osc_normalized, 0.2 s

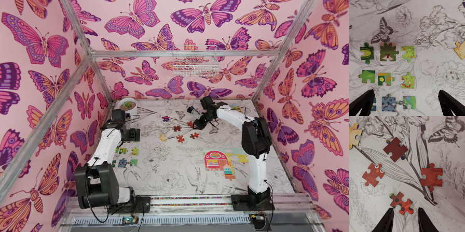R 430 -59 83, 16 42 -89, 83 -55 -11, 36. L 319 332 140, 42 0 -91, 0 -100 0, 92. Camera -137 90 879, 63 -1 -77, -2 -100 0

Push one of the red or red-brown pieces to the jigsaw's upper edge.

[-0.019, 0.017, -0.065, -0.011, 0.052, 0.022, 0.23, -0.001, 0.003, -0.001, 0.000, 0.000, 0.000, -1.00]
